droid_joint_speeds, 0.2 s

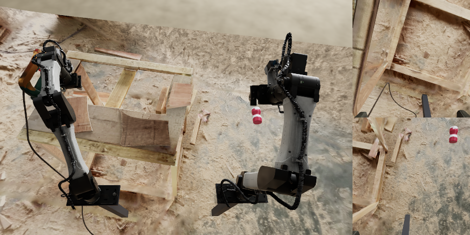R joints -13 76 98 -83 -6 -11, 276 -356 995, 48 -1 -88, -1 -100 1, 94. L joints 19 145 141 -76 1 10, 499 478 766, 17 5 -98, 15 -99 -2, 76. Camera -177 -20 1640, 50 -2 -87, -2 -100 1

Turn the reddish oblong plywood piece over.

[0.00, 0.00, 0.00, 0.00, 0.00, 0.00, 0.00, 0.00, -0.11, -0.29, 0.21, 0.00, -0.01, 0.20]
